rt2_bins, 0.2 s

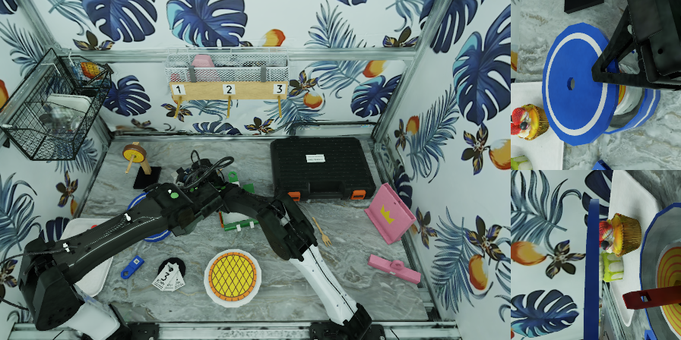R 356 235 122, -20 96 -22, 5 -21 -98, 5. L 277 191 205, 52 50 -69, 3 -82 -57, 82. Camera -127 -58 898, 63 0 -78, -1 -100 0

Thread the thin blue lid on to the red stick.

0 128 128 128 128 127 128 255 128 128 128 128 128 128 32
